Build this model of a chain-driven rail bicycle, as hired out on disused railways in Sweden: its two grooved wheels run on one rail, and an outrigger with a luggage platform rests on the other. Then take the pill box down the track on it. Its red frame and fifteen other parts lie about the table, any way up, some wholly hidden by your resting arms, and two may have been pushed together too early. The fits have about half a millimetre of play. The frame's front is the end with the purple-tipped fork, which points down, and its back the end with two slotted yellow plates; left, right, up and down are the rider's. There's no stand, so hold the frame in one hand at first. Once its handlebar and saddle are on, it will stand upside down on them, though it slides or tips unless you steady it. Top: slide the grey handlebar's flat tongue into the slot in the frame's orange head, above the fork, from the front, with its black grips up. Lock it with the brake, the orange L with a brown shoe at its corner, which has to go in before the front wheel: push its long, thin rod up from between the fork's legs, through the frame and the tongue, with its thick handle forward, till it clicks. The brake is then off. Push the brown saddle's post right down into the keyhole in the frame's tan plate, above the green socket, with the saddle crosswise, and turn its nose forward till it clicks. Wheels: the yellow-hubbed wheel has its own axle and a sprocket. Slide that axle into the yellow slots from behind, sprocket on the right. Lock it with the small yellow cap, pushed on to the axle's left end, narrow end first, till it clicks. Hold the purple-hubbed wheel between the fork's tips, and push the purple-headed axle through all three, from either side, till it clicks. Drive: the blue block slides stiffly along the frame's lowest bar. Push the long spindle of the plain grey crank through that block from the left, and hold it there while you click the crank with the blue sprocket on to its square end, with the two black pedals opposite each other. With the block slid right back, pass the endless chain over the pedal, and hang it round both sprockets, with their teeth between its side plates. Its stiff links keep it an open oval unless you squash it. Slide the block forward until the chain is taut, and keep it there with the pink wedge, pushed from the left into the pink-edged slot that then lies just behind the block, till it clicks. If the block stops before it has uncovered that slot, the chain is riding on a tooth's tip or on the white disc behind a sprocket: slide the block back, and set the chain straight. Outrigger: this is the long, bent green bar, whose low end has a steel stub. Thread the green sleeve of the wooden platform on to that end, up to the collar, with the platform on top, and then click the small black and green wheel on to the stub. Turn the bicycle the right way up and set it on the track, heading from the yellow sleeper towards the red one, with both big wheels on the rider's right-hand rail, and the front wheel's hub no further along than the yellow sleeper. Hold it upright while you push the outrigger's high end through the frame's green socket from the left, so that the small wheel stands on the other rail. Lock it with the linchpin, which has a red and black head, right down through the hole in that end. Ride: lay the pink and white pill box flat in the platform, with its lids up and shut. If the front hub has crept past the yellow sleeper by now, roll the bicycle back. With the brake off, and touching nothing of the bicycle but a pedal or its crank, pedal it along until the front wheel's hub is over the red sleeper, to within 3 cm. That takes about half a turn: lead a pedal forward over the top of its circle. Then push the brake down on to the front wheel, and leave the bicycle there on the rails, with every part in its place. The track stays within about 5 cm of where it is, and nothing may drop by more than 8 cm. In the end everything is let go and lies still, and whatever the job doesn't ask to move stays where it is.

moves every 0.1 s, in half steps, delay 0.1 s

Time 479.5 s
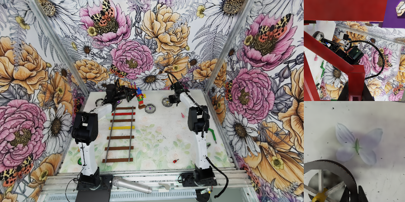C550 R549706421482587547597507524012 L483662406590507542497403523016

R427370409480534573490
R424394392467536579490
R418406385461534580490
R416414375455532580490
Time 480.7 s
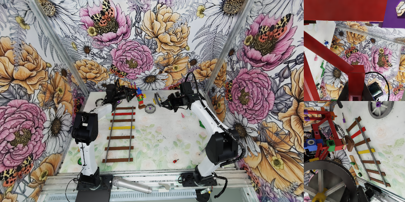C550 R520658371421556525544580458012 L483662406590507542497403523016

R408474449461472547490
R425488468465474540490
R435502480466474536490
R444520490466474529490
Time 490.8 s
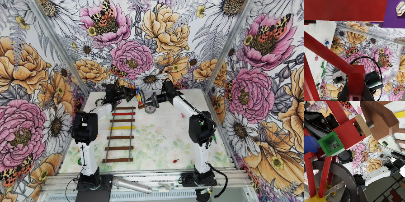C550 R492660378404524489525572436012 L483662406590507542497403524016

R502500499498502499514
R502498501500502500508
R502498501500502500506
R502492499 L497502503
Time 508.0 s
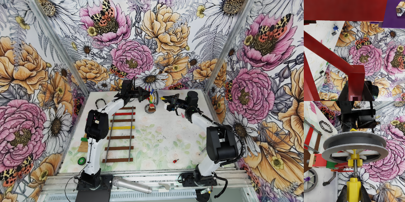C550 R525657385411509544511410542018 L508667404595521522511409539016

R527506509 L493500504
R526506512 L493500504
R524506512502506499490 L495500503
R521506511502508499490 L495500503
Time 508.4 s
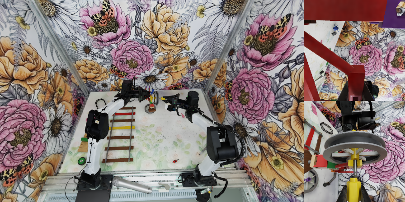C550 R525656384410509543511410542018 L508667404595521523511409539016

R518506512502508499490 L495500503
R513504511502508499490 L495500503
R511504510502508499490 L494500502
R511504510502508499490 L495500503
R511504510502508499490 L495500503
R511506510502508499490
R513506509500508500490
R515510511498508499490
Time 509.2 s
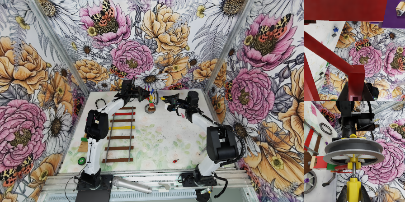C550 R524655383410508542511409539018 L507668405594522525511409539016

R521518517494510500490 L502498493
R521522517493510498490 L502498491
R516520514493508498490 L502498491
R514518513494508500490 L502498491
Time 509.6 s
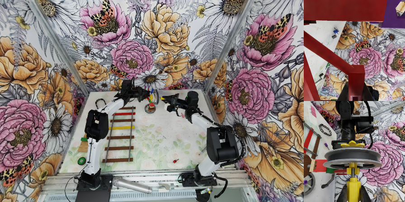C550 R524655383409507542511408539018 L507668405594522526511409539016

R509516512494506500490 L502498493
R504514507496504499490 L502498493
R502510506 L503498495
R501510504 L501500496
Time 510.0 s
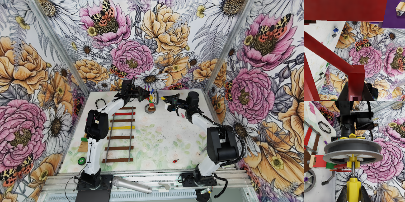C550 R525655384411508544512409539018 L507668405595522524511409539016

R501510504
R501508502
R501506502
hold
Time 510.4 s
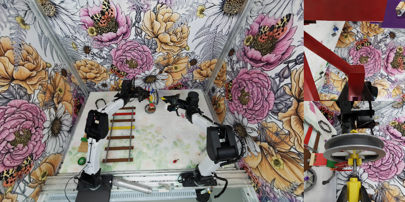C550 R525656384411508545512409540018 L507668404595522524511409539016

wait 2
R496498499
R493498498
R489496497
R484494494
R486494495
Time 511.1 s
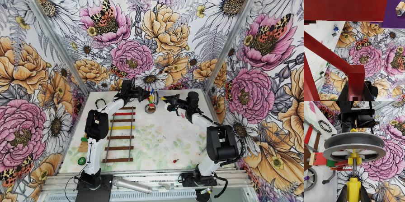C550 R526657385411509545512409540018 L507668404595522524511409540016

R484494494
R481492492
R483492492
R486492493
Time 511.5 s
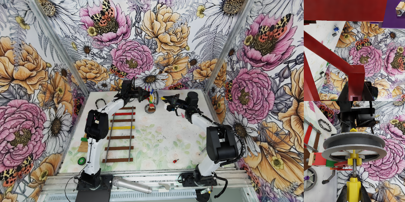C550 R525657385412509546512409540018 L507668404595522523511409540016

R490492492
R490492492
R490492492
R492492494
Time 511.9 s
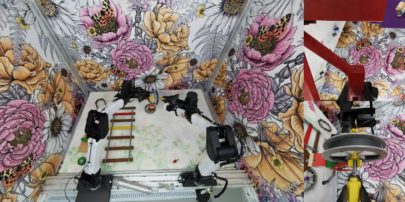C550 R524657385412509546512409541018 L507668404595522523511409540016

R494492493
R494492491
R494492493
R494492493
R494492493
R494492493
R496492493
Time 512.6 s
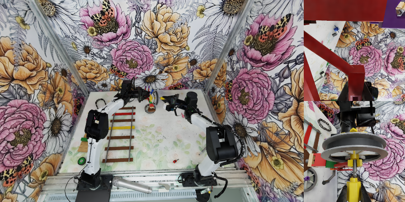C550 R524657385412509547512410541018 L507668404595522523511409540016

R497492495
R497494495
R497494497
R497494497
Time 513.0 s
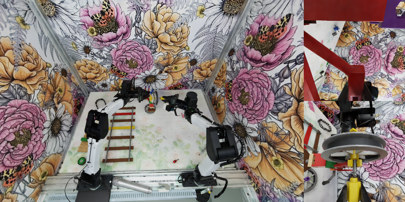C550 R524657385412509546512410541018 L507668404595521523511409540016

R497494497
R497494497
R497494497
R497494497
R497496497
R497496497
R497496497
R497496497
R504498501
R509500504
R516504506
R521506511
R526506514
R524508514
R523510517
R522510519
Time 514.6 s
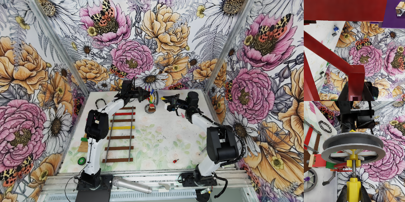C550 R525656384411509545512409541018 L507668404595522523511409539016

R522512519
R520512522
R516512521
R515514527498510499490 L497496497
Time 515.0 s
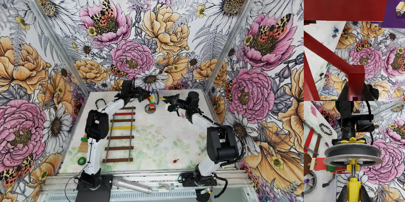C550 R525655383409507542511409540018 L507668405594522525511409539016

R514516529497512497490 L498496494
R514516529495512497490 L498496494
R519516532495514497490 L499496496
R524516535495516497490 L499496496
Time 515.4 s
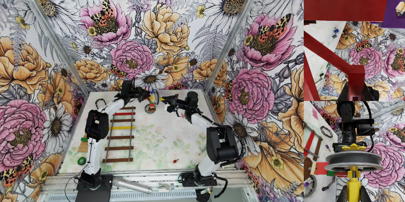C550 R523655382408507539510409539018 L507668405594523525511409540016

R526516537495516497490 L499496496
R526516537495516497490 L499496496
R526516537495516497490
R526518537495516497490
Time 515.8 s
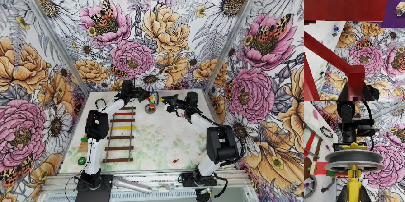C550 R522655382408507539510409539018 L508668404595522523511409540016

R526518535495514497490
R520522528493512498490
R516522523493510498490
R513522517493510498490
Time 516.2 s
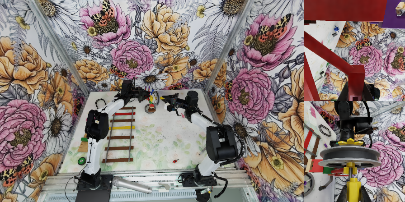C550 R524655384409507542511408539018 L507668404595522524511409540016

R507518511495506497490
R500506500
R498498494
R496494493
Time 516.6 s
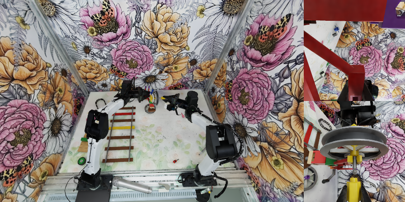C550 R525658386412510546511410541018 L507668404595522523511409540016

R496494493
R497494495
R498494494
R498494494
R498494494
R499494496
R499494496
R499494496
R499494496
R499494496
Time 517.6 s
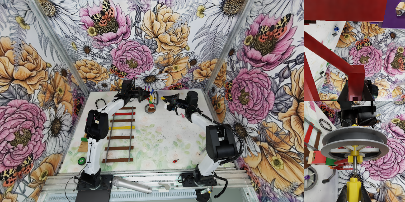C550 R525658386411510545511410541018 L507668404595522523511409540016

R499496498
R499494498
R499496498
R499496498
R499496498
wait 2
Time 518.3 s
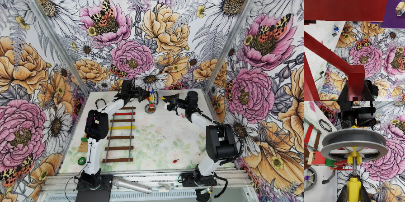C550 R525657386411509545511409541018 L507668404595522523511409540016

hold
R498502499
R496502499
R491500498
R487498497
R489500499
R487500497
R489502499
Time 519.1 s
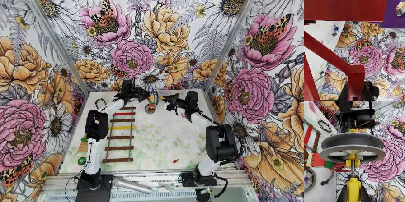C550 R524656385411509545511409540018 L507668404595522523511409540016

R489502499
R492502500
R494504502
R494504502
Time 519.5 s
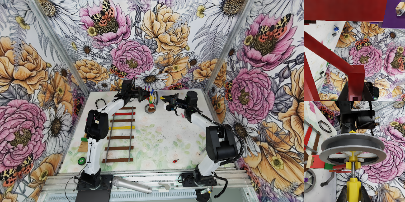C550 R524656385411509544511409540018 L507668404595522523511409540016

R494502502
R494502502
R496502501
hold
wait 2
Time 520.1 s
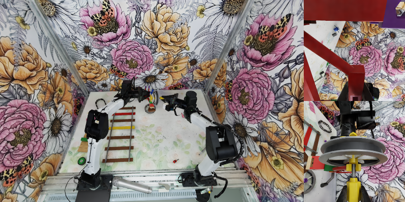C550 R523656385411509545511409540018 L507668404595522523511409540016

hold
hold
hold
hold
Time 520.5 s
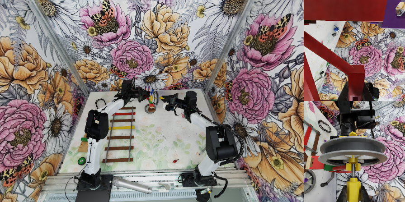C550 R523656385411509545511409540018 L507668404595522523511409540016

R492498492501494502490 L504506501499498502490
R484494486502490501490 L509510502
R473490476503486505490 L513516503497496505490
R466486472504484507490 L517520502497496505490
R464486474503488505490 L515520502497496505490
R463484477504492501490 L511518503497496505490
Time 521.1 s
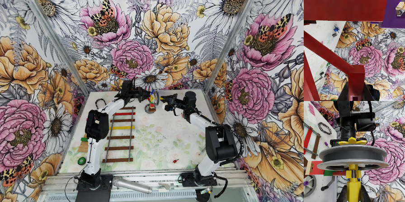C550 R521656385411508544512410541018 L508668404595522524511409539016

R460484475507488496490 L513520503497496505490
R460482473509484496490 L511518503497496505490
R467484476507482502490 L511518503495496505490
R469484475504480509490 L511520503495496503490
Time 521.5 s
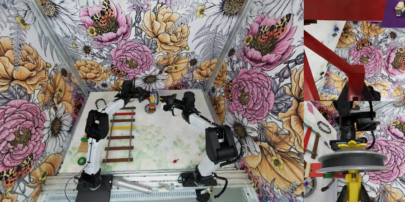C550 R520656384412509546512410541018 L508668404595522524512409539016

R469484475506484507490 L513518503497496503490
R467484476509488502490 L511516503497496503490
R467484476512484497490 L511516503497496503490
R466482474513480493490 L511516501
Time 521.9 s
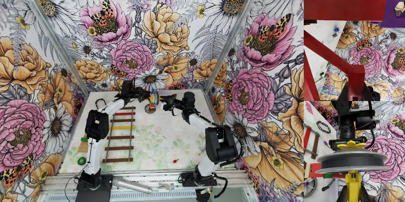C550 R520656385413509548514411542018 L508668404594523525512409540016

R466482472512476497490 L512516499
R466480472509476502490 L512514499
R477486481507482502490 L506506498498500501490
R486492493505488503490 L499498498499502498490
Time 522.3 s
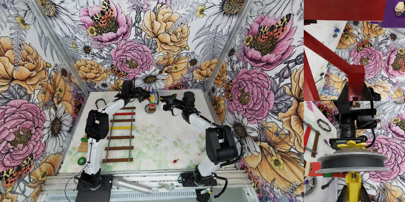C550 R520656385413510548512410542018 L508669405594523525512409540016

R493494496504490501490 L498496499
R499496498504494501490 L495492497
R498496499504492501490 L494494500
R497496497504492501490 L494494500
R497496497504492501490 L496494499
R497496497504492501490 L495494497
R497496497504492501490 L494494500
R497496497504492501490 L496494499
R497496497504494501490 L496494499
R496496499504494501490 L494494500
R496498501 L494494502
L494496502
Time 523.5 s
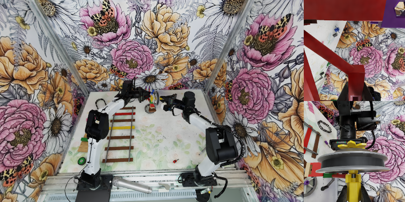C550 R520656384412510546512410541018 L508669404594523524512409540016

L498494501
L498494499
L499494498
L499494498
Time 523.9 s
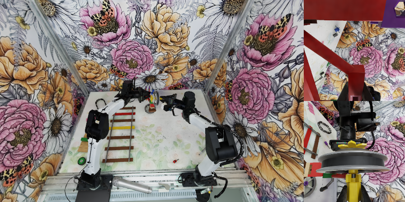C550 R520656384411509545512409541018 L508669404594523524512409540016

L499496498
hold
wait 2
R500502500498500501532
R500502500500500500532
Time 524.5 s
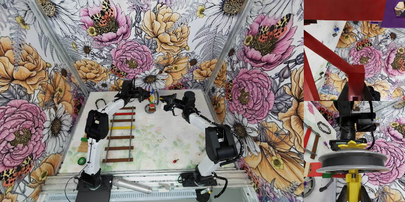C550 R520655384411508545512409540021 L508668404594523524512409540016

R502502499500500500526
R503504503
R505504503
R505506503
